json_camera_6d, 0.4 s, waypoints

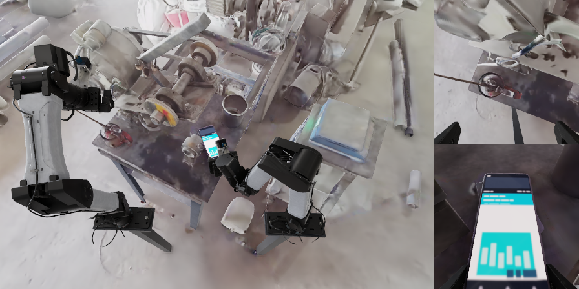R 5 47 976, -36 -42 83, 92 -29 25, 76. L -378 -128 738, 2 1 100, 100 5 -2, 95. Camera 892, -1 -51 -86
{"right": {"position": [0.005, 0.047, 0.976], "rotation": [-0.137, -0.859, -0.494, 0.922, -0.292, 0.253], "gripper": 0.076}, "left": {"position": [-0.378, -0.128, 0.738], "rotation": [0.047, -0.999, 0.006, 0.999, 0.047, -0.018], "gripper": 0.095}}

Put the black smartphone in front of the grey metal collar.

{"right": {"position": [0.035, 0.162, 0.912], "rotation": [-0.133, -0.841, -0.524, 0.923, -0.298, 0.243], "gripper": 0.035}, "left": {"position": [-0.378, -0.128, 0.738], "rotation": [0.047, -0.999, 0.007, 0.999, 0.047, -0.018], "gripper": 0.095}}
